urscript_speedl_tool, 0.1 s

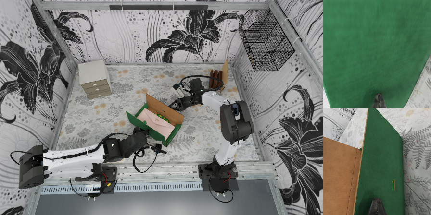R 61 827 481, -86 50 -4, 37 68 64, 0. L -57 793 323, 43 56 71, -23 83 -52, 0. Camera 936, 1 87 50, 100 -2 0

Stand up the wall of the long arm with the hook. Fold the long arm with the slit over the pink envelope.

speedl(in_tool([-0.077, -0.058, 0.075, -0.11, -0.11, 0.04]), a=5) # right
rq_move(255) # right
speedl(in_tool([-0.004, -0.005, 0.012, -0.01, -0.04, -0.01]), a=5) # left
rq_move(255) # left
